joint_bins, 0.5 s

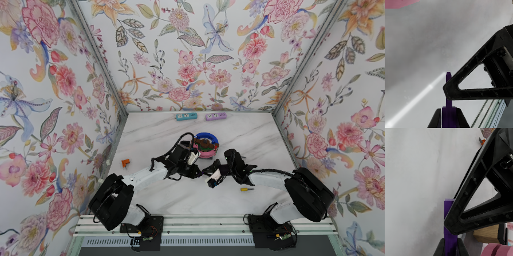R joints 38 86 34 15 -35 -84, 227 -1 92, 15 85 -50, 57 34 75, 10. L joints -37 83 45 -19 33 -23, 213 29 99, 5 -72 -69, -44 -64 63, 12. Camera -128 70 892, 63 -1 -77, -1 -100 0

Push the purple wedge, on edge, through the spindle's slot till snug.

128 128 128 128 128 128 68 128 128 128 128 128 128 0
